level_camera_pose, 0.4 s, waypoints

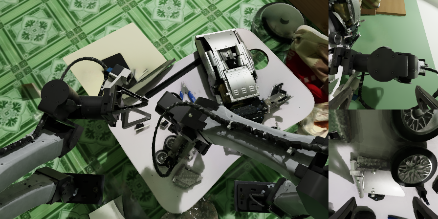R 61 697 104, 1 100 0, -80 0 60, 81. L -59 527 141, 100 1 -5, 1 -100 10, 93. Camera 728, -2 97 26, 100 2 0
R515674276501600500420500560081 L485632285600501495501400510093

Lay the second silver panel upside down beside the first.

R516678276500600500421500561081
